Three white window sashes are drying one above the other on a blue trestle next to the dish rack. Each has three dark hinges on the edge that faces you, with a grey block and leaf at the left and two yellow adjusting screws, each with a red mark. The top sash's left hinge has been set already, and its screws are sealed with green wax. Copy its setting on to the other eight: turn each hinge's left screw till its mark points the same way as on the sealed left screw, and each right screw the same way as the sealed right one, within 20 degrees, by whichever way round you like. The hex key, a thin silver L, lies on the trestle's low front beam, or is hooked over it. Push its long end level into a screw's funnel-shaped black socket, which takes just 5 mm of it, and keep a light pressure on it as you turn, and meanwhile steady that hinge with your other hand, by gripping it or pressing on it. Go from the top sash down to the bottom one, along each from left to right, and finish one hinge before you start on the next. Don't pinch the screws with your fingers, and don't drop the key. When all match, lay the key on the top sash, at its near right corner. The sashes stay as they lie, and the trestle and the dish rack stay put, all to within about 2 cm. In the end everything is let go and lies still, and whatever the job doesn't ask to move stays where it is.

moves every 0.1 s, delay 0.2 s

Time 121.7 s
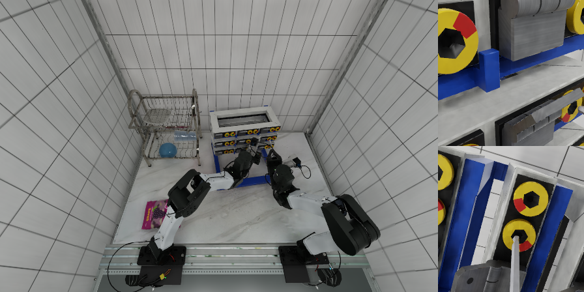C550 R564671383505501600526596498004 L549671393551501586586500449000

R501502500 L506502494
R501502500 L504501496
R501502500 L503500496
R501502500 L502500497
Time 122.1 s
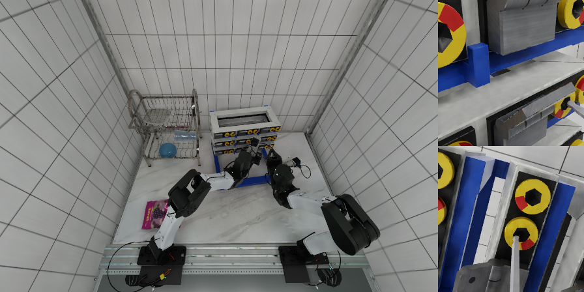C550 R564670383504501600525597498004 L549672393553501585585500447000

L501500498
hold
hold
hold
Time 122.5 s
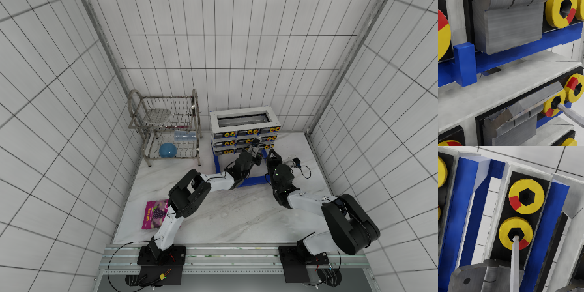C550 R564671383504502600524597497004 L550672392554501584584500446000

R500498500
R501498500
R500498499
L499502500
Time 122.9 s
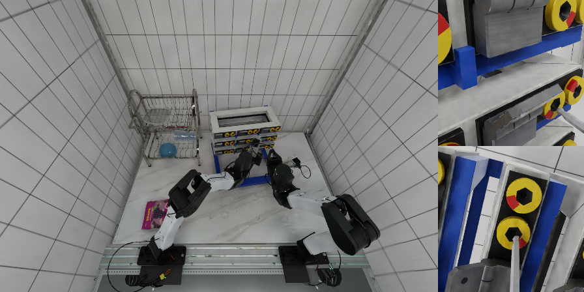C550 R564671383504502600524597497004 L550671392554501584584500446000

L499502500
hold
hold
hold
L505500508
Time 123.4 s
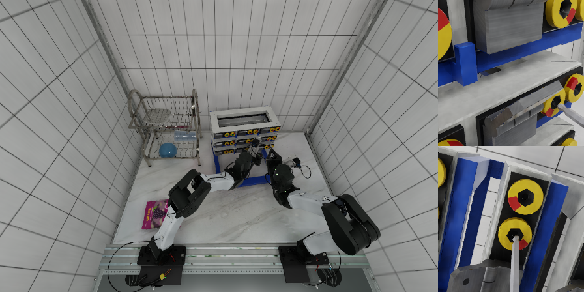C550 R564671383504502600524597497004 L550672392554501584584500446000

L511500514
L510499514
L510497514
L508495513
